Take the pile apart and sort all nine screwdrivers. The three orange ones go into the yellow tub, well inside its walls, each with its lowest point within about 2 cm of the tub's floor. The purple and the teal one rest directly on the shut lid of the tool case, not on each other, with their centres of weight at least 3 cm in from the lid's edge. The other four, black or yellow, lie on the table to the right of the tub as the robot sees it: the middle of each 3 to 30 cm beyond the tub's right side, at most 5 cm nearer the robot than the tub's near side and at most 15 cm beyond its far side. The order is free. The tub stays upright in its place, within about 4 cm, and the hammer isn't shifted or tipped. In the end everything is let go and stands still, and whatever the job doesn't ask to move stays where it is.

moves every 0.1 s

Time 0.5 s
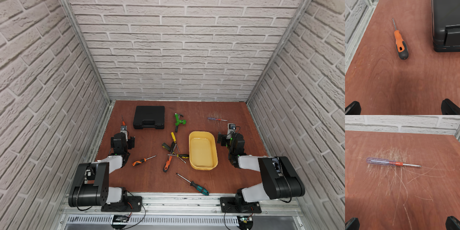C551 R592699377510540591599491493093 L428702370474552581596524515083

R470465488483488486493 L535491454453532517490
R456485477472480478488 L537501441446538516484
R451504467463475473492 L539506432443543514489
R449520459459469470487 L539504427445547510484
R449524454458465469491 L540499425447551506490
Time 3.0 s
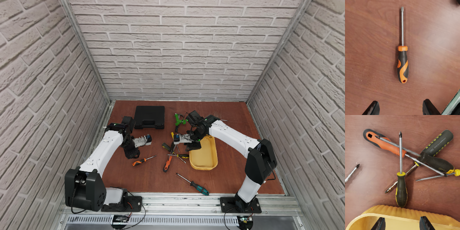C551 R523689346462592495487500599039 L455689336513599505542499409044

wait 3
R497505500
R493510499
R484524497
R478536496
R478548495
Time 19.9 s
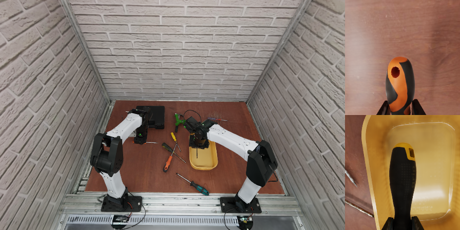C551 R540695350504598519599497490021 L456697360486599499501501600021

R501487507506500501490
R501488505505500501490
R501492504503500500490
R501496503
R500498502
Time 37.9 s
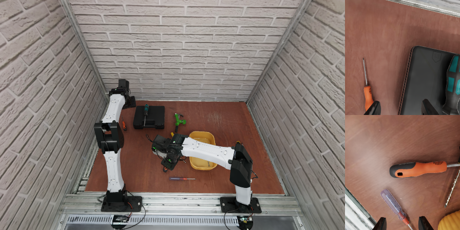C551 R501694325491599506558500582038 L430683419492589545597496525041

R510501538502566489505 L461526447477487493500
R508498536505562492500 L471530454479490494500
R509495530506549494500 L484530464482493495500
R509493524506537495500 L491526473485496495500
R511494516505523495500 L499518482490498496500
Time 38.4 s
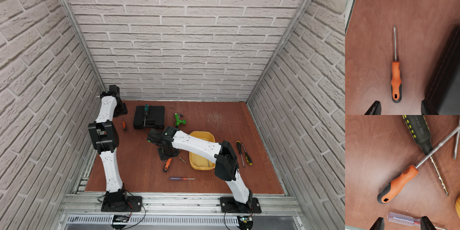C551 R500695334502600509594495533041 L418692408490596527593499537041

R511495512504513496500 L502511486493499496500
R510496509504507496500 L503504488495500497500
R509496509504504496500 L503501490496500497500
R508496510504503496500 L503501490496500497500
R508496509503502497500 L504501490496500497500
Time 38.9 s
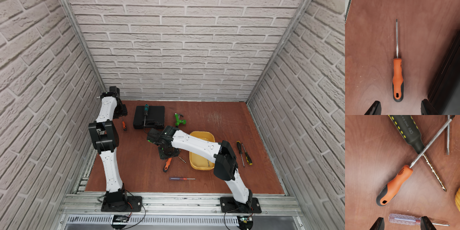C551 R501695335505599510597493525041 L418694407491597524592499538041

R506497508503502497500 L503501491496500498500
R505498506502501498500 L502500494498500498500
R502499503 L501499496
hold
L500498499
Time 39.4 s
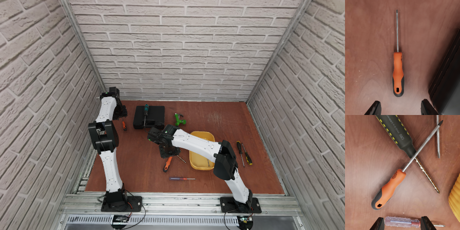C551 R502694337507599512597490523041 L418695405493598521592499538041

L501497501
L501497501
L500496501
L500496501
L500496501
L500496502
L500496502
L500496502
L500496502
L500496502
L500496501
L500496501
L500497501
hold
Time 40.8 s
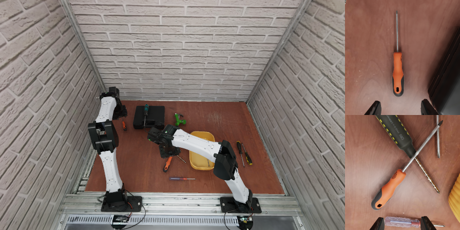C551 R502694337507599512597490523041 L418694405493597522592498538040

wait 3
R499503500501504500500 L499506502498500500500
R499507501502508501500 L497512504
R498515502505520501500 L494526508495500499500
R498523502508530502500 L492542511493500499500
R499532504511539502500 L491557511490500498500
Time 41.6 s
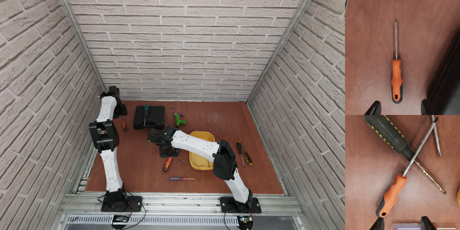C551 R502697337507599514599492510041 L418695408493597523592498538040

R497537504514544504500 L491566505488499498500
R496538505513539504500 L493557502489500498500
R496537506512533505500 L496545500492500499500
R496530507510522504500 L497531501496501499500
R498525506508514503500 L498525500497501499500
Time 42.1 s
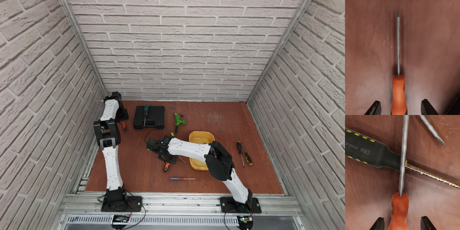C551 R501713338511597520594496467041 L416710410494599515592500540040

R498518504506508501500 L498523499497501499500
R499514502505504500500 L499524496495501499500
R500509501504502499500 L499523494495501499500
R503506499503501498500 L499523494495501499500
R504504499502501498500 L499523494494501499500
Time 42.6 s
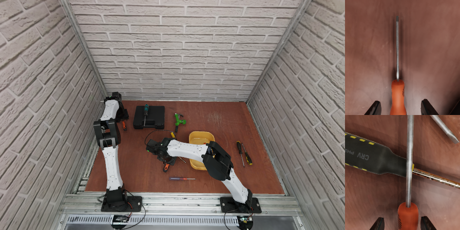C551 R499716339509597523593500463041 L416712410494599515592500540040

R505503499502501498500 L499521495495501499500
R505503499502501497500 L499519495495501499491
R505503498502501497500 L499514496496500499491
R505502499502501498494 L499506498498500500488
R504502498501500498494 L500500499500500500493
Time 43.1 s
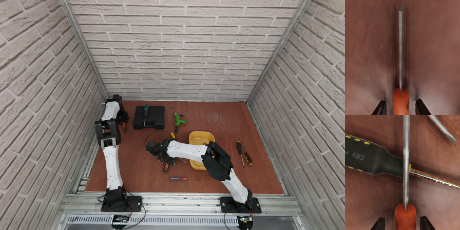C551 R500718338511596524593499462038 L415717409495599511592501539027

R503501500501500499490 L500497501501500500471
R500498501501500500493 L500497501501500500474
R499499501500500500468 L501494500500500500484
R499499500500500500471 L501490500500500500484
R499495500500500500480 L501477500502500500484
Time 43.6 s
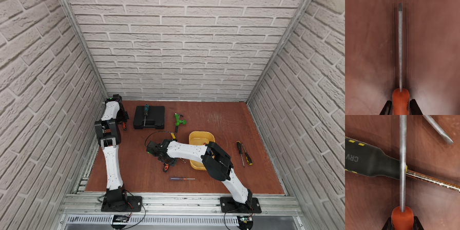C551 R501718338512596525592498462021 L415716409495599511592501539017

R499491500500500500480 L502466501
R499477500500500500480 L509451497504501501490
R498463500 L516435495507502501490
R498444501 L531432486507504501490
R501430500 L544429481507506502490
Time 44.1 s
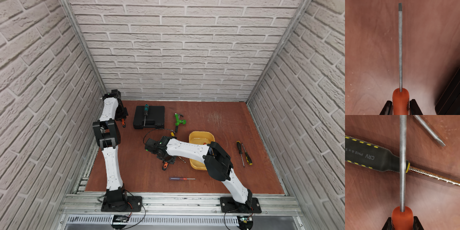C551 R499709339512596525592498462021 L419702407495599514593500537017

R515428501499497502490 L560445475503508501490
R529432502498494502490 L566464471500508501490
R552448504496489503490 L562486470497507500490
R566461509494484506490 L554498470496505500490
R575483513493480509490 L537499479
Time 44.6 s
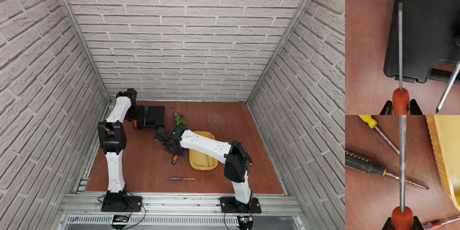C551 R516692341510597522595498468021 L445695396497599510598500522017

R568496517494476513490 L525495487502500501490
R551509515496475515490 L512489496505498501490
R536515514498475516490 L504485501506497501490
R516513512501478515490 L500485502506497501490
R504509511502482514490 L499485501505497501490
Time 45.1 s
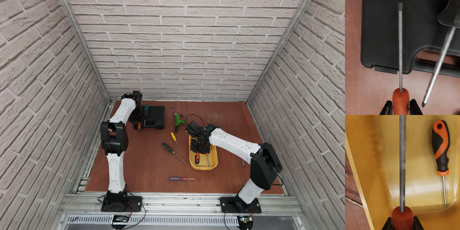C551 R542699344501599513599501484021 L450696393498600508598500521017

R492498510504486512490 L499485501505498502490
R488492508504490511490 L499486500504498502490
R488488506504493509490 L498487500504498501490
R491488504503495508490 L498492500502498501490
R493489503502497507490 L499498500
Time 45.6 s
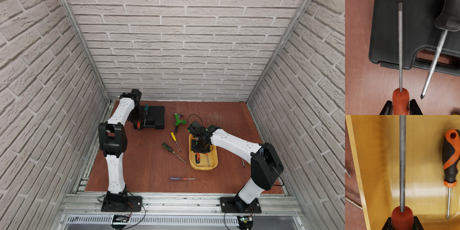C551 R541701346495599514600506494021 L449692394497599513597500524017

R493489502502497507490 L500503500
R494490502502498506490 L500503500
R496494501501499504490 L500503500
R498498501 L500503500
L500503500
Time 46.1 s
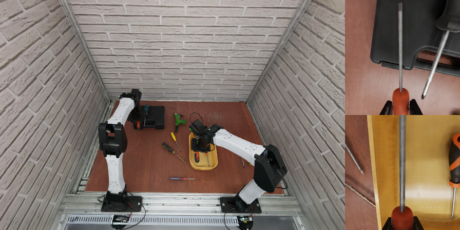C551 R540698346489598516599512496021 L449692394496599513597501524017

L500503500
L501503500
L501503501
L500503501
L500503501
L501502501
L501502501
hold
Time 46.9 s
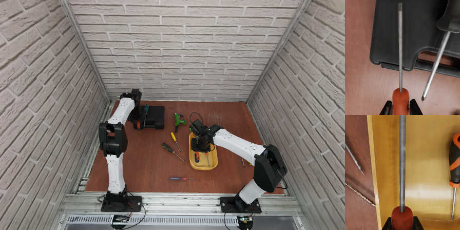C551 R540698346488598516599512496021 L449692394496599513597501524017

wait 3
R502508501
R503515501
R506530501
R508543500
R506546501
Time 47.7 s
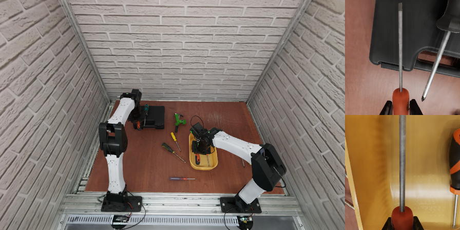C551 R542707345490599514599511494021 L449693394496599512597501524017

R502543504
R497530506503498502490
R495521506504498503490
R496511505503498502490
R497507503502499502490
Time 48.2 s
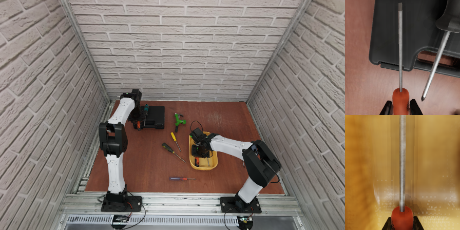C551 R542717346489598516599512495021 L449693394496599513597501524017

R498505501
R500505499
R501505498
R502506497
R502505497499499499514
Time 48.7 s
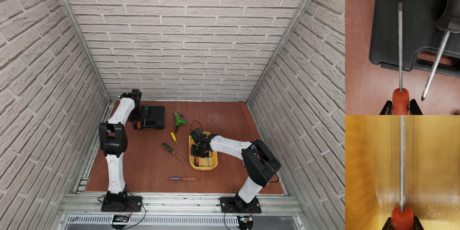C551 R542718347488598516599512495021 L449693394496599513597501524017

R501503497499499500508
R499497499500499500506
R499492499
R500477499
R500462499
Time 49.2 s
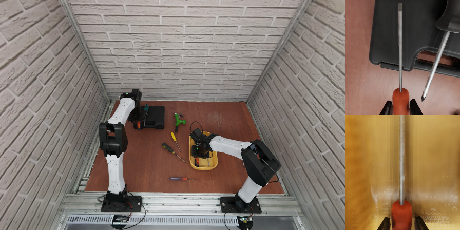C551 R543717346490598515599511496028 L449693394496599513597501524017

R494443502501496500500
R489431503502493500500
R476439502501482497506
R467453499500472494506
R451475497499457489512
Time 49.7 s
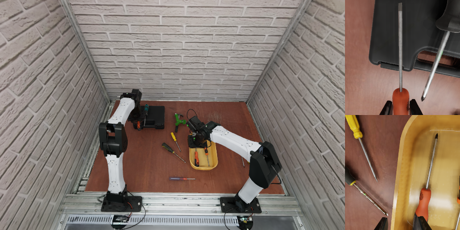C551 R532695352485597518598512513035 L449693394496599513597501524017

R443494499498448486508
R444502500498446486510
R448501501499448488506
R464496498500459491506
R476494496500468493500
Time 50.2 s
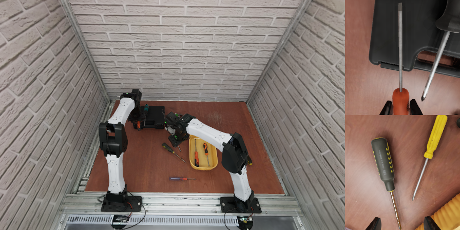C551 R510696356488599511577502563048 L449693394496599513597501524017

R491495492499480494500
R498496492498488496500
R501498493498494497500
R500497494499496498500
R499497495
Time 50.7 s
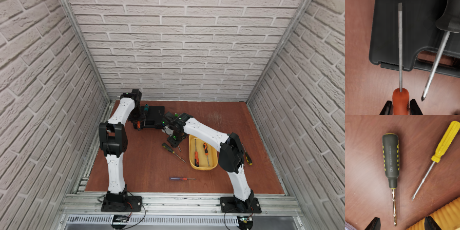C551 R509696355491599509566499575049 L449693394496599513597501524017

R498497496
R498497496
R498498497
hold
hold
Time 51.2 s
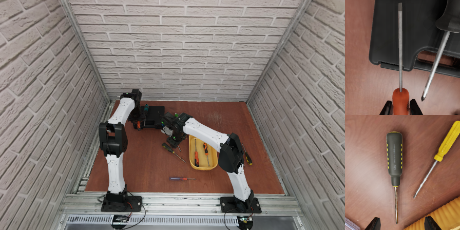C551 R508695354491599508565499576049 L449693394496599513597501524017

hold
hold
R496505503
R492510504
R483523508
R475534511
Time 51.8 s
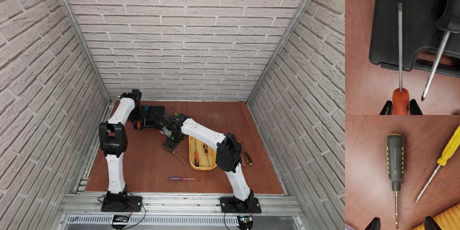C551 R506699355493599507564499577049 L449693394496599513597501524017

R471542513
R472545513
R480537510502502502500
R486529509503503503500
R491517508503503504500
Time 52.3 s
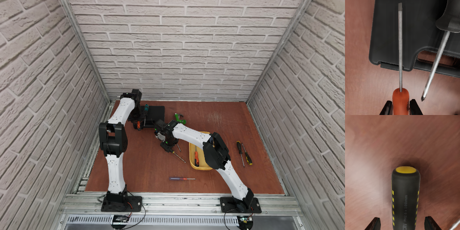C551 R499715357493600506563499578049 L449693394496599513597501524017

R495513505503503503500
R498511503501503501500
R500509501
R501506501
R501505501
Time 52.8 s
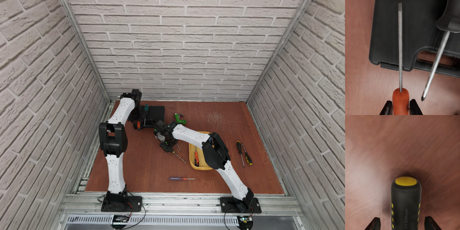C551 R497717358492599508563499578049 L449693394496599513597501524016

R501505501
R501505501
R501505501500502500494
R502505500500501500494
R502505499500501499490
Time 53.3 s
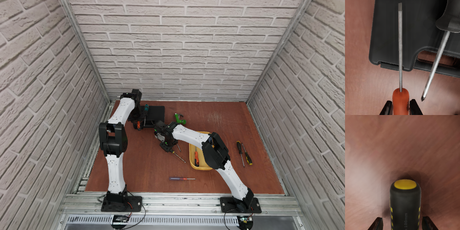C551 R497718358491599508565500576042 L449693394496599513597501524016

R502503500500501500493
R500500501501500500460
R500499501501500500463
R500494501500500500475
R500490500500500500475
R500475500500500501475
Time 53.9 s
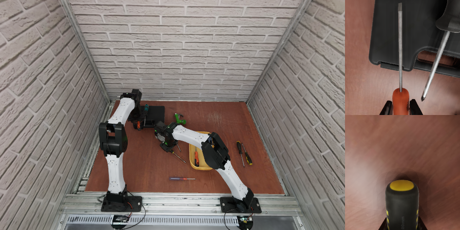C551 R498719358492599508565499576026 L449693394496599513597501524016

R499459501
R500439502502500502490
R503425502503501503490
R522429500502504502490 L506496497501501500490
R539433498501508502490 L512492495
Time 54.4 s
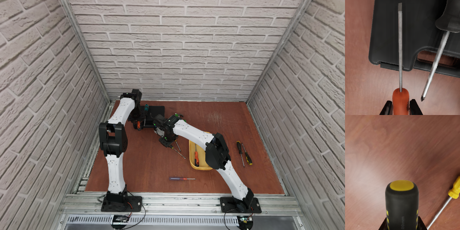C551 R498703359491599509566499575026 L450693394496599513597501524016

R562446498500513501490 L529485487501503499490
R579458503500519501490 L543479479502503498490
R589471506500522502490 L560476470503504497490
R588479507502523502490 L570473463505504496490
R584482508503522503490 L575478460506504495490
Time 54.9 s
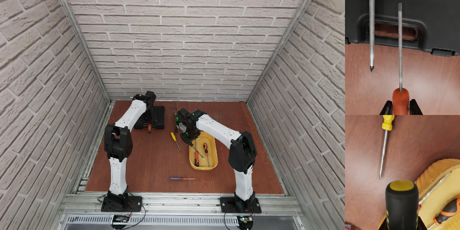C551 R532695358497600506583499556026 L472689385499599513599499513016

R580482509505521504490 L576484460506503495490
R580482510506521504490 L575490463505501495490
R581483509505521503490 L575492466506500495490
R581484508505520503490 L574492467507500495490
R581486507505519502490 L573493468507500495490
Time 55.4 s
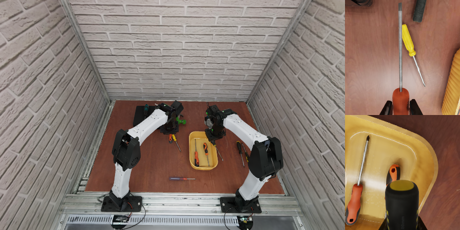C551 R567694361500600507597499525026 L505687367506598516600494502016

R578496505505517502490 L573494470507500496490
R573504504505515501490 L574495474508499496490
R560516504505511501490 L573504476507499497490
R549523506505508501490 L570512475506499498490
R532519508506503501490 L559521480506499498490
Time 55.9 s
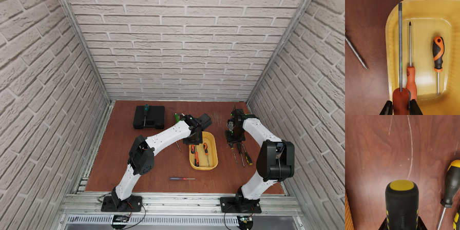C551 R595702360502600506600498500026 L537688352513597521599488493016

R521514510507501501490 L550526484506498498490
R509506511506498501490 L533523493505497499490
R502501509505497502490 L524517500505497498490
R500497507503497502490 L513507507505496497490
R499496504503498502490 L506500509505496498490
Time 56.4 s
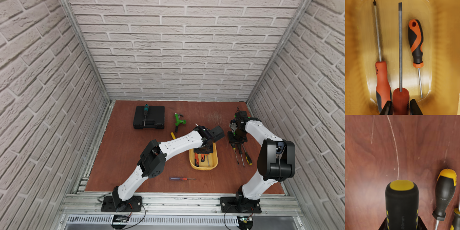C551 R599705362503599510600497498026 L550697346514597522599488491017

R500496502502498502490 L502498509505497499490
R500496502502498502490 L500498508504497500490
R500496502 L500499508504497499490
R499496501 L500499508503497499490
R499496501 L500499506503498500490
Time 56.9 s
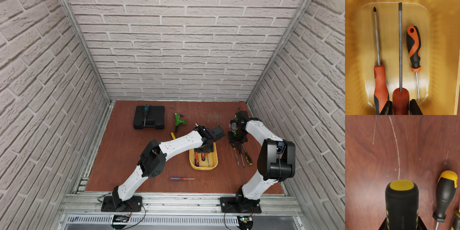C551 R599705362501599510600499500026 L550696347514596525599487493017

R499496501 L499500503
R500496501
R500496501
R500497501
R500497501
